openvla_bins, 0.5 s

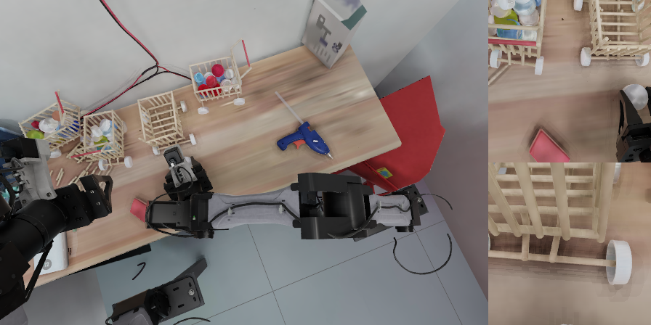R -153 3 726, -27 -65 71, 94 -35 5, 42. L -280 45 488, 1 -34 94, 96 -27 -11, 87. Camera 760, 0 -21 -98

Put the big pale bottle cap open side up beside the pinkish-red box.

163 117 115 75 87 144 88 157 123 141 147 147 139 239
